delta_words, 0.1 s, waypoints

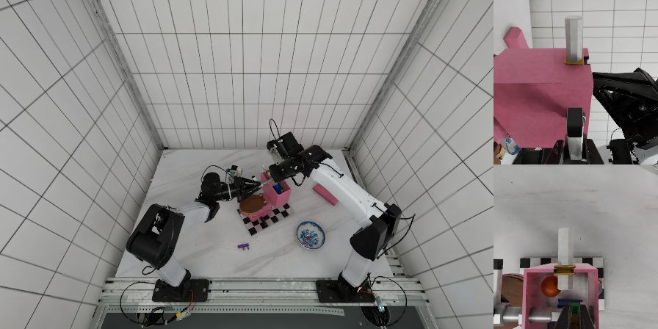R 112 630 484, -25 86 45, 89 2 46, 8. L 40 657 444, 97 0 23, 0 -100 0, 18. Camera 882, 0 76 64, 100 0 0

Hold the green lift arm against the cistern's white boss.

R tipaway 0 close 8 L right 4 away 2 tipaway 0 close 18
